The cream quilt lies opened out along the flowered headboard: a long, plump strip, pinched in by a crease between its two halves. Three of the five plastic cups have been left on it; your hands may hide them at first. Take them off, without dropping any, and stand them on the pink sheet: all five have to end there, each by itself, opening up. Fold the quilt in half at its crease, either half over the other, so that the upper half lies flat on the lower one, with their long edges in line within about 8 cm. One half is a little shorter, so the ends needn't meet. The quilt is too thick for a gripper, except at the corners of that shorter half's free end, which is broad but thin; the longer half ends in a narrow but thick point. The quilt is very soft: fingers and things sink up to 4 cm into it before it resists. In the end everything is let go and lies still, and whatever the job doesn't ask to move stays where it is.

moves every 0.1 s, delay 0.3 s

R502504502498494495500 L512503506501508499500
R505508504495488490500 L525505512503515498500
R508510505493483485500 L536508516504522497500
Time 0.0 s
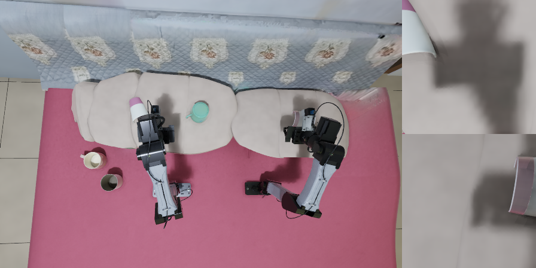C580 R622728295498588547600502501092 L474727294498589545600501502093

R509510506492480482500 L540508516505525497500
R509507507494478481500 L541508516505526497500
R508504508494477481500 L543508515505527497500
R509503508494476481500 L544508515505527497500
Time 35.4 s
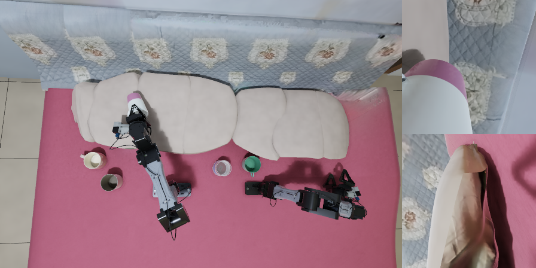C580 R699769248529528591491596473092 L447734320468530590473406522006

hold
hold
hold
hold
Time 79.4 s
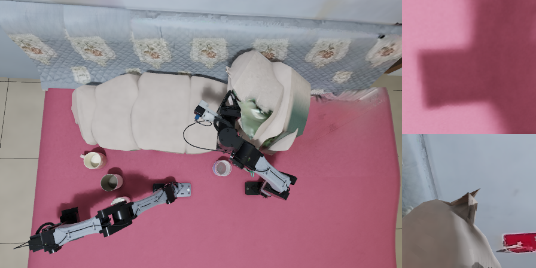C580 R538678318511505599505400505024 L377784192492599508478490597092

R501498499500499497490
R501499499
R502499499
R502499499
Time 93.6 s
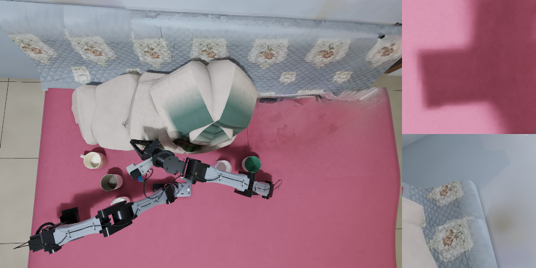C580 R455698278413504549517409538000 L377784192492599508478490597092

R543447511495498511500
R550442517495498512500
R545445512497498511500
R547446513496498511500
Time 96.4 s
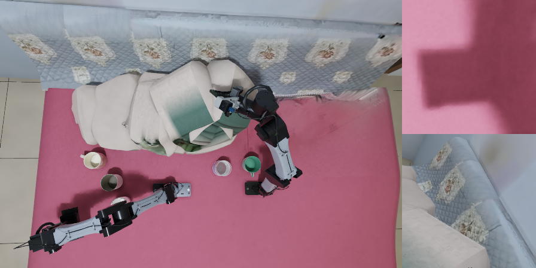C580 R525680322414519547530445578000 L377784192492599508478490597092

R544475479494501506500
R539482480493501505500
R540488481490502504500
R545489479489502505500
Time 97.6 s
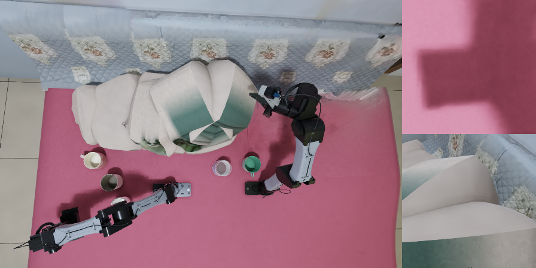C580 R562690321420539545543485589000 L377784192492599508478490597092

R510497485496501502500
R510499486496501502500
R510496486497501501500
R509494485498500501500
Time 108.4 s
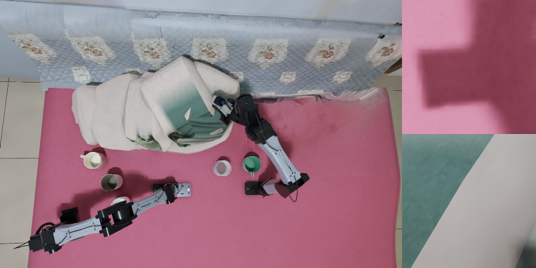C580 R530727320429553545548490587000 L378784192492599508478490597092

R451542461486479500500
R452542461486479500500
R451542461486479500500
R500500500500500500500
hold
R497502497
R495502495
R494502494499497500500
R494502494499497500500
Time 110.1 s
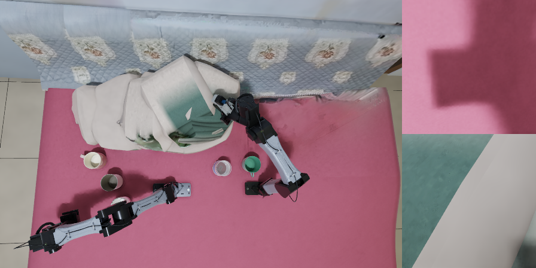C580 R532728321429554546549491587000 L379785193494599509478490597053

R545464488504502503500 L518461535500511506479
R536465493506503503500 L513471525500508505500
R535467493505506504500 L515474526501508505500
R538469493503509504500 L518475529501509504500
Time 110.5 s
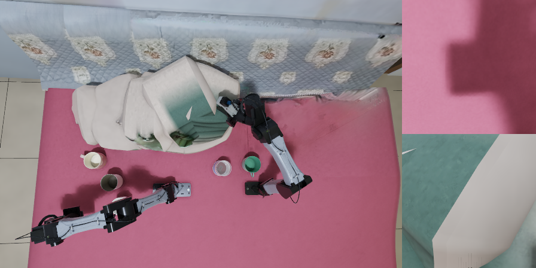C580 R540727317429557540547496588000 L383776203492599508486491599000

R547469493501512504500 L521470536501511505500
R538474494501511503500 L515473529501509506500
R533476496501512504500 L516474528501508506500
R532478498500514505500 L520476530502509505500
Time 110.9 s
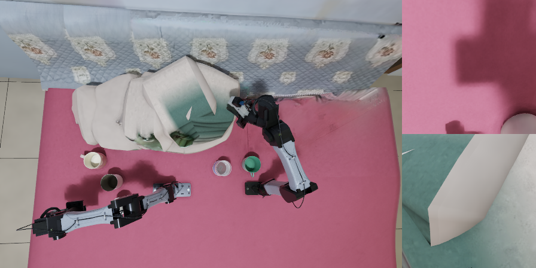C580 R549721316429555544552498586000 L388770210491599509494491599000

R537479500499517505500 L524474535502510505500
R531482498500514503500 L518477528502508505500
R534484499500516502500 L519476527502508506500
R540485501501518502500 L522478529502509505500
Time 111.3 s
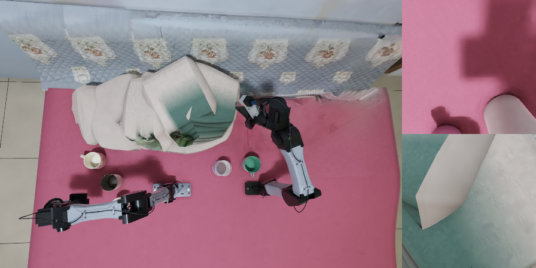C580 R556716315432553550560502580000 L393764219489599509502491600000

R548484502501521502500 L527476535502511505500
R539488500501518501500 L520479527502508505500
R541491498501518500500 L521479526502507505500
R547495498501519499500 L524481528502508504500
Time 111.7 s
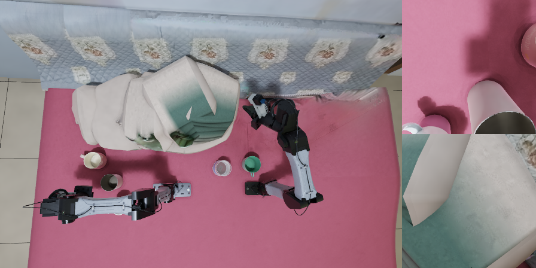C580 R564713316436552557569505573000 L398757227485598511511491599000

R556495498501522499500 L529478533502510505500
R544495497501517498500 L521482524502506505500
R540495495501516498500 L522482523503506505500
R541497494501516498500 L526483525502507504500
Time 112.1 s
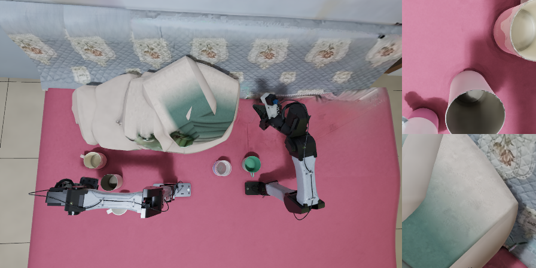C580 R574710316444550566578505562000 L404751236482598513522491597000

R548496493502518497500 L531481531502509505500
R538497493502515497500 L523483522502506505500
R526498494501511498500 L524484520502505505500
R518502496500508498500 L526485522502506504500
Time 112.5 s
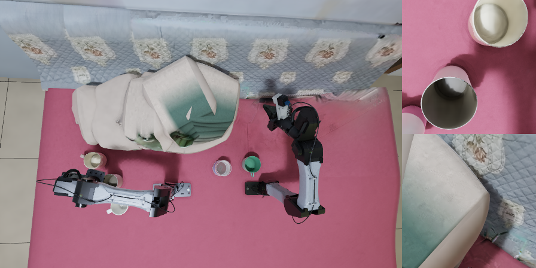C580 R584708315452549573585504553000 L411746245479596516531491595000

R517504498499508498500 L532482528502508505500
R516503497499507498500 L524485518502505504500
R516503497500507498500 L524485517502505505500
R512501497500506498500 L526485519502506505500
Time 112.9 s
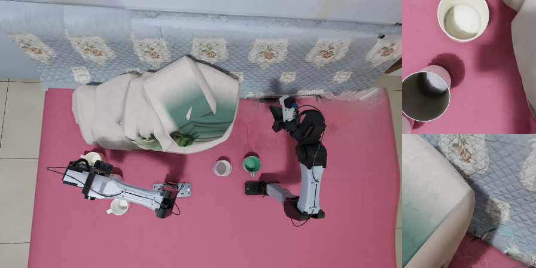C580 R587707315454548575586503550000 L418741253476595520540491591000

R507499498500504499500 L532481525502509506500
R504499499 L524484516502506506500
R502499500 L523483515503505507500
L525482518503506507500
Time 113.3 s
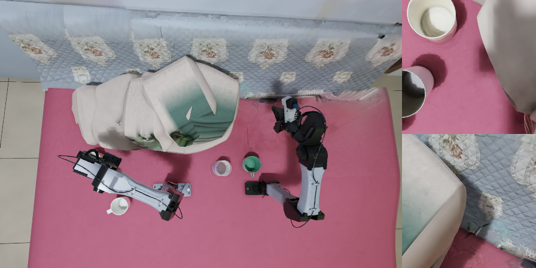C580 R590708314459549577589502546000 L426737261475594523549492587000

L531479523504509508500
L522482515503505506500
L522481513504505507500
L525480516504506508500
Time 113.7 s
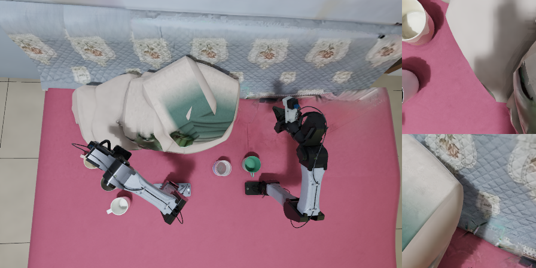C580 R591708314460550577589502545000 L435733268473592527559493581000

L532477521505509509500
L522480513505505508500
L522481512506504507500
L524482513505505507500
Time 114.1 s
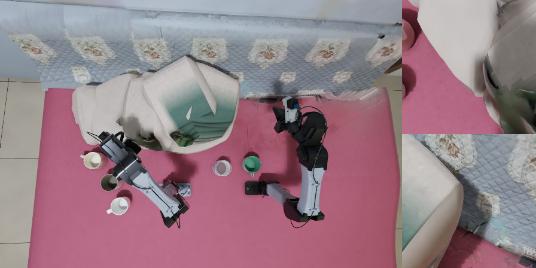C580 R591708314460550577589502545000 L444730275472591532568495573000

L527481516506507507500
L521482512506505507500
L517484509506503507500
L514485507506502506500
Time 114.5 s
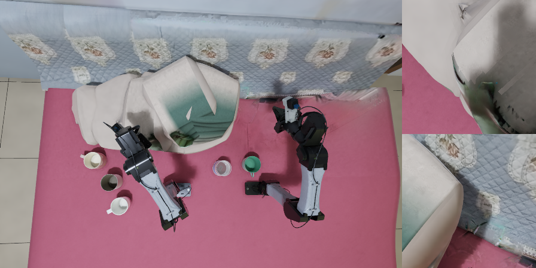C580 R591708314460550577589502545000 L453727281472589536575497566000

L511485507506502505500
L508485506506501505500
L507485505506501505500
L506487505506501504500
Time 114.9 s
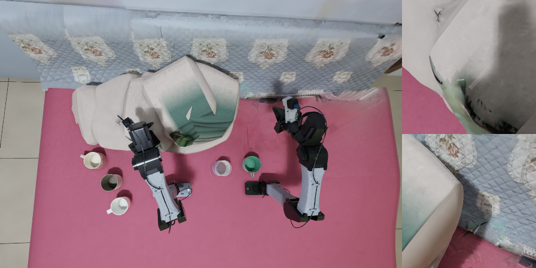C580 R591708314460550577589502545000 L458726284471588538579499561000

L506487505506501504500
L506487505506501503500
L506487505506501503500
L503488504506500503500
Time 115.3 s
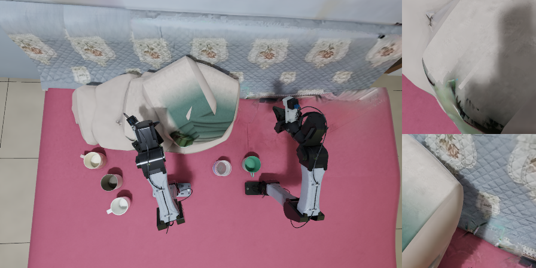C580 R591708314460550577589502545000 L461725286470587540581501559000

L501489503505500503500
L500490502505499502500
L500490501505499502500
L500490501505499502500
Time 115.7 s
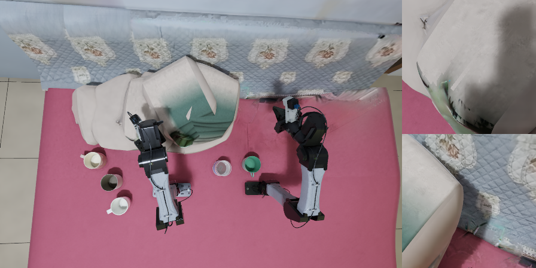C580 R591707314460550577589502545000 L463724287470586541582501558000

L500490501505500502500
L500491500504500501500
L500493499503500501500
L500496499
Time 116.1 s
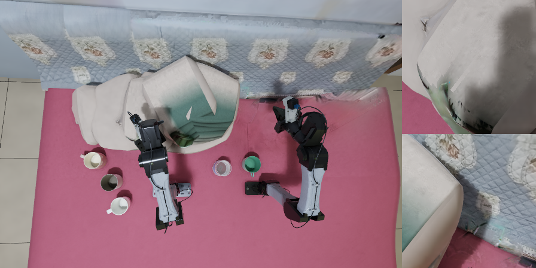C580 R591707314460550577589502545000 L463724288469585543582501558000

hold
hold
hold
hold
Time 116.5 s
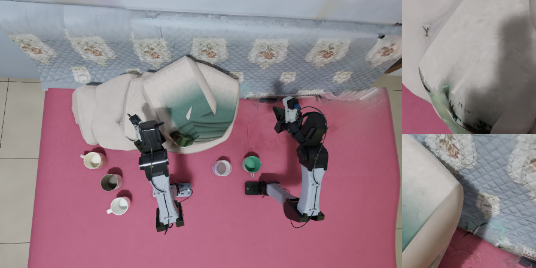C580 R591707314460550577589502545000 L463722287468583545581500558000

L508506503502494495500
L515512505504488490500
L519517505505483485500
L519522503504480483500
L518522501504478482500
L518522500504477482500
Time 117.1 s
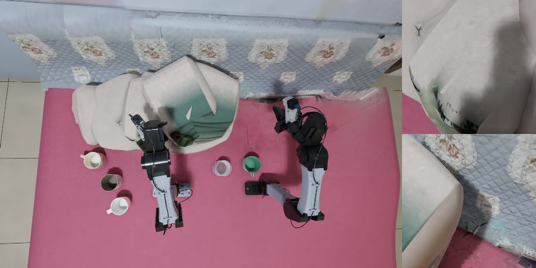C580 R591707314460550577589502545000 L467723289470583547577492563000

L516519497504476482500
L514518496503476482500
L511516495503476482500
L509515495502476482500
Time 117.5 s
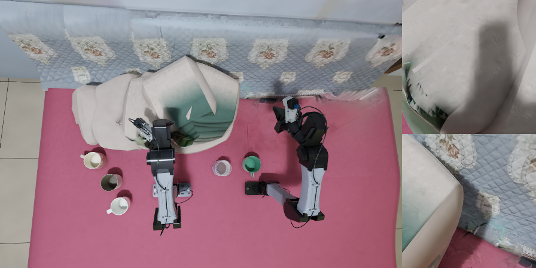C580 R591707314460550577589502545000 L473727290475585547561476576000

L508517496501477482500
L508520497501478481500
L507528501500482483500
L505534505499485485500
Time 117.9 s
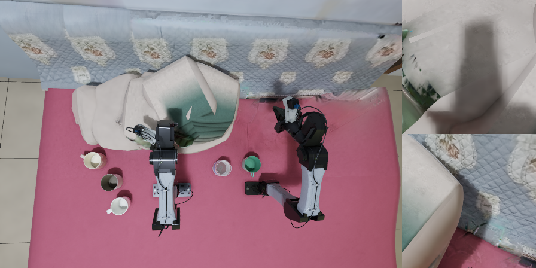C580 R591707314460550577589502545000 L475729290478586546537463586000

L503538506498490488500
L501539506497494491500
L498539504496496494500
L498540503495498495500
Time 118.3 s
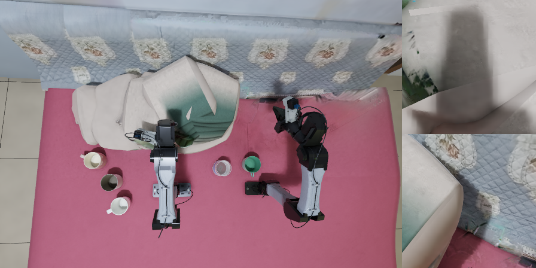C580 R591707314460550577589502545000 L477736293482587547518456588000

L496548504491499500500
L495554505488500504500
L486551508485500506500
L478548509482500507500
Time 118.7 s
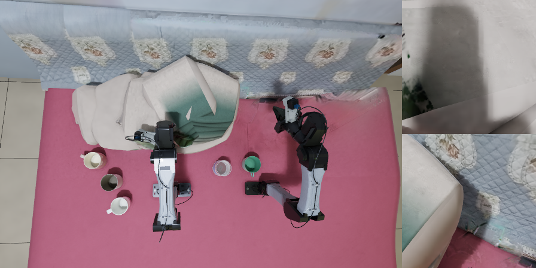C580 R591707314460550577589502545000 L476739294483583553514449585000

L474546510482502504500
L471544510484502502500
L479535505488503500500
L479532504489502501500
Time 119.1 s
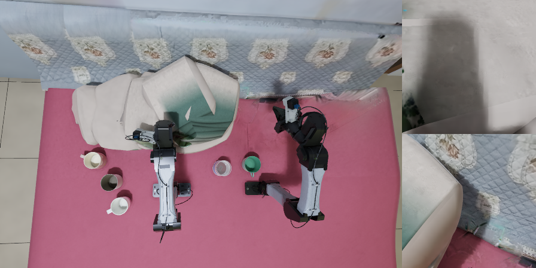C580 R591707314460550577589502545000 L471744297475583550515452587000

L478532504489501502500
L474532505488500503500
L474533504488499503500
L476533503488499503500
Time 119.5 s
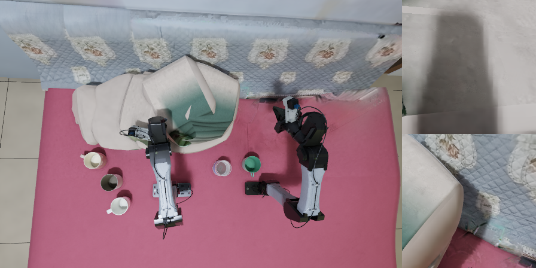C580 R591707314460550577589502545000 L467745299478583550518453586000

L476533502487498506500
L475534503485497509500
L472534504484496512500
L471534504484496514500
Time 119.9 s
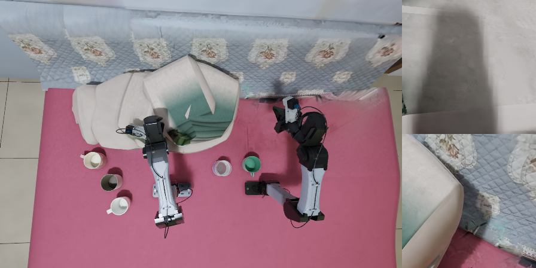C580 R591707314460550577589502545000 L466745300479583551520452586000

L472534502484496513500
L475534500485496510500
L478534499485496508500
L479534498486496507500
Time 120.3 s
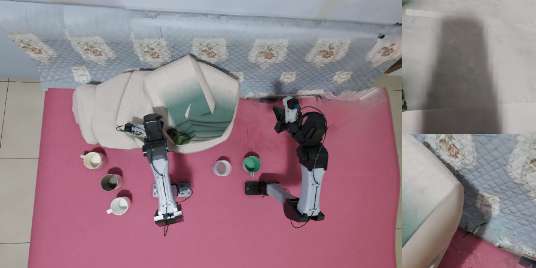C580 R591707314460550577589502545000 L463745301473582550523455586000

L480534498486496506500
L480534498486496506500
L481534498486496505500
L481534498486496505500
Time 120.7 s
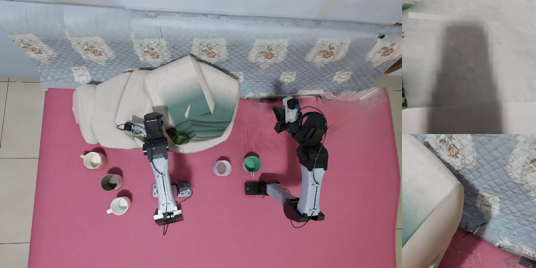C580 R591707314460550577589502545000 L462745302471582549524457587000

L481534498486496505500
L488525499491496504500
L494517500497497503500
L501510501497499500500
L507507503496501497500
L510503505490504495500
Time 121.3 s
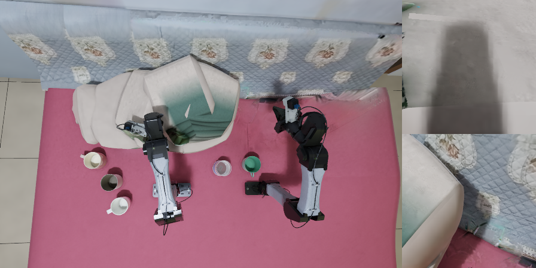C580 R591707314460550577589502545000 L462745302470582549525457587000

L514499508485507493500
L513499513485509493500
L512503514486509493500
L510507511487509494500
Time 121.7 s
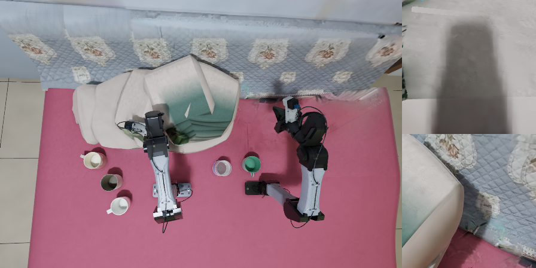C580 R591707314460550577589502545000 L464744302473586543524463590000

L508509510489509495500
L507509509490508495500
L507510511491508494500
L507511512491508494500
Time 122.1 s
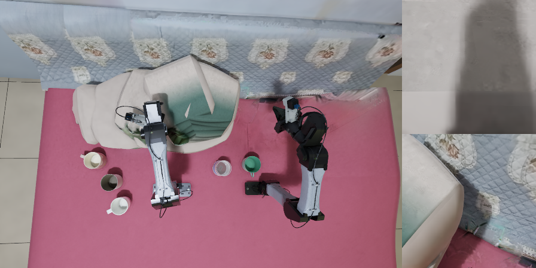C580 R591707314460550577589502545000 L465743306479592533528473592000

L507512511494507494500
L507512509496505494500
L507513507496504494500
L507513507497503494500
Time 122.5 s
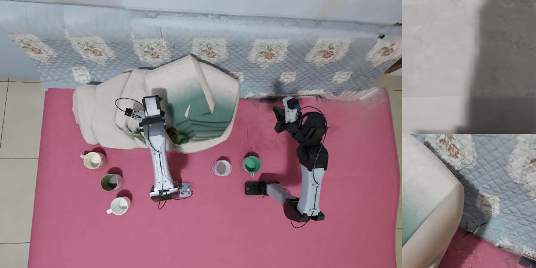C580 R591707314460550577589502545000 L465742307480594527532480593000

L507512507497503494500
L507513507497503494500
L507512506497503494500
L507512505497503494500
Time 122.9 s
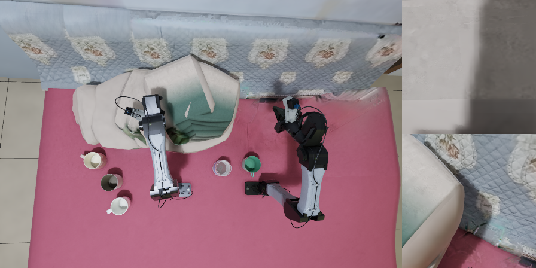C580 R591707314460550577589502545000 L465742307481594527533480592000

L507512506497503494500
L507512505497502494500
L507512505497502495500
L507512505497502495500
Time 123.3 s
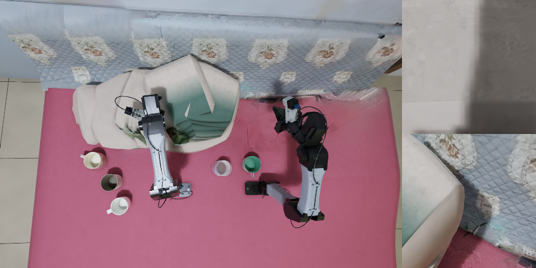C580 R591707314460550577589502545000 L465743307482594527533480592000

L508499504499507494500
L510487503501511494500
L517470504507516492500
L522458503512518492500
L530456504515517490500
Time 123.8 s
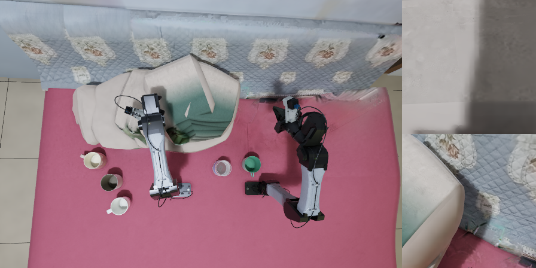C580 R591707314460550577589502545000 L466741308484595528536480591000

L537457503516516488500
L541459502516516488500
L546459501517517488500
L544463501515520492500
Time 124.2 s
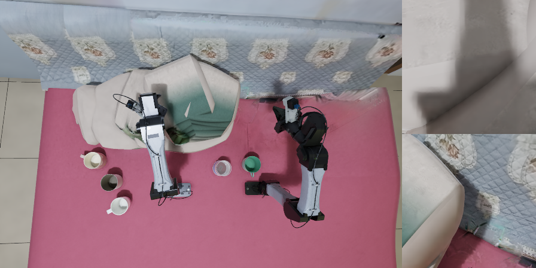C580 R591707314460550577589502545000 L473729312498590543546462581000

L540467500514521496500
L534474500512523501500
L529479499511524504500
L525481499511524507500
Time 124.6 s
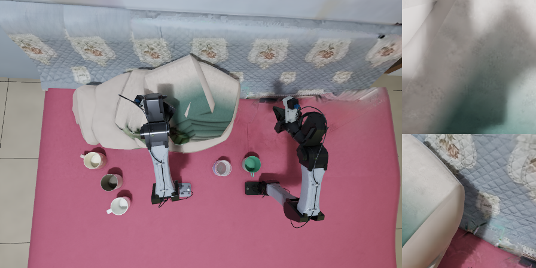C580 R591707314460550577589502545000 L486718315514582556554446565000

L522484500511525509500
L521487501511525510500
L521490502511525511500
L522492503510525511500
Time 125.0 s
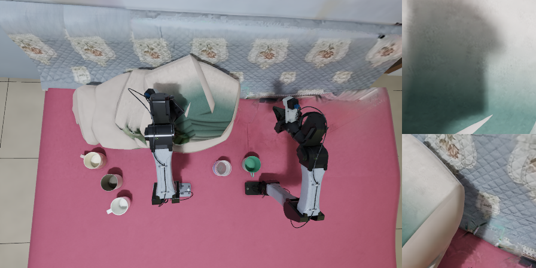C580 R591707314460550577589502545000 L494713315524577560569444545000

L523493503510524511500
L524494505511524510500
L526496506510524510500
L527502506509525510500
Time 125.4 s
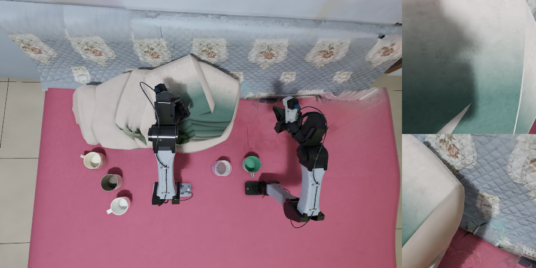C580 R591707314460550577589502545000 L500709316530573562583448521000

L529506507509525509500
L528519507507523510500
L526534505503521510500
L520540501499517510500
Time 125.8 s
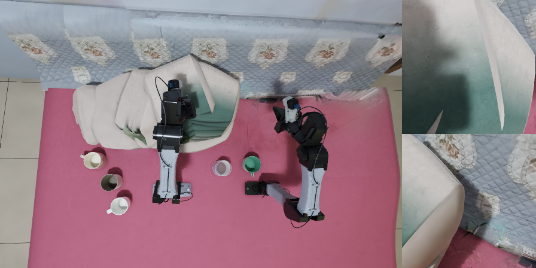C580 R591707314460550577589502545000 L509707319538568563589455494000

L513533497500513508500
L510527494498510506500
L508526491495508505500
L507524491494507503500
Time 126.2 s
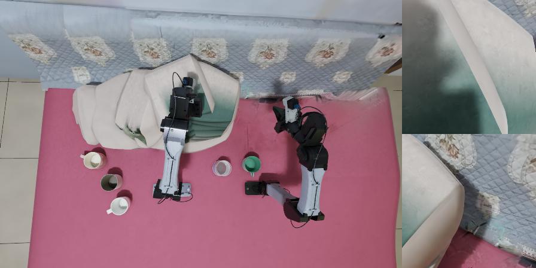C580 R591707314460550577589502545000 L516717323543570557590463478000

L507529491492507503500
L507533491490506503500
L507538491488506503500
L507543491487506504500
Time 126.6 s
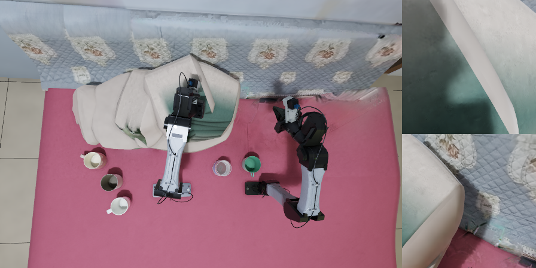C580 R591707314460550577589502545000 L518723322544573552590465474000

L505547491485506504500
L504550491484506505500
L501552491484505505500
L498553490484504507500
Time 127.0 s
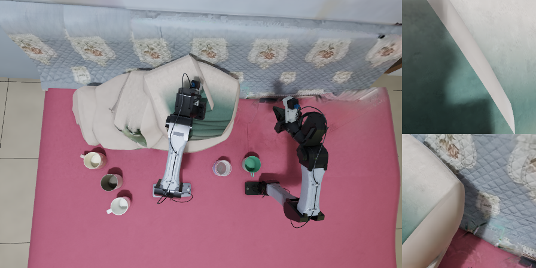C580 R591707314460550577589502545000 L520728321545576546589465471000

L497559489483504508500
L497559490482504507500
L494561491482504509500
L492564492482503510500
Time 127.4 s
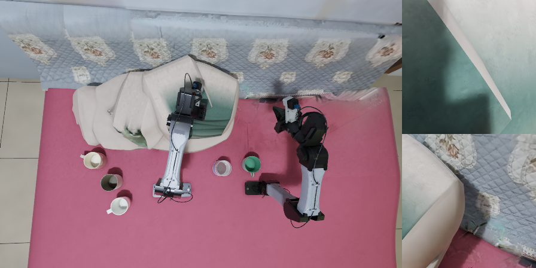C580 R591707314460550577589502545000 L521731320546577544589465469000

L490566492482503510500
L490567492481502510500
L489568492480502510500
L487570493480501511500
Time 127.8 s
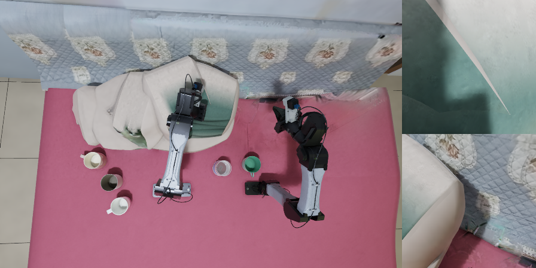C580 R591707314460550577589502545000 L520732320545577545588468466000

L488570493479500511500
L486571492479500511500
L486570492479499511500
L487570492479499511500
